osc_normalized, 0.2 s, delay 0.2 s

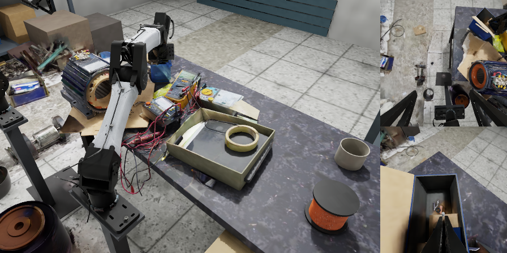R 578 49 71, 51 45 -73, 66 -75 1, 6. L 279 342 293, 45 -2 -89, -1 -100 2, 95. Camera -205 -760 635, 59 50 -64, 64 -76 0

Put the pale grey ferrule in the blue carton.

[0.001, 0.002, -0.002, 0.000, 0.000, 0.000, 0.95, 0.000, 0.000, 0.000, 0.000, 0.000, 0.000, -1.00]
